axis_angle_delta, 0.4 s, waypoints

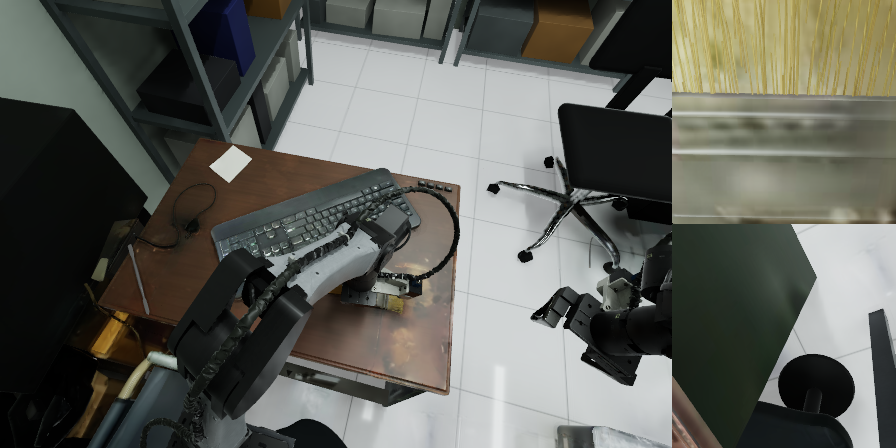R 296 -259 133, 11 16 -98, -41 -89 -19, 93. L 323 77 13, 1 -1 -100, -99 -12 0, 23. Camera 88 64 705, 48 13 -87, 26 -97 0

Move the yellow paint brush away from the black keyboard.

right rotation: 0.61 -0.67 0.42 0.1
left position: -0.5 0.3 4.0; rotation: 0.42 0.91 0.00 0.9; gripper: 0.0
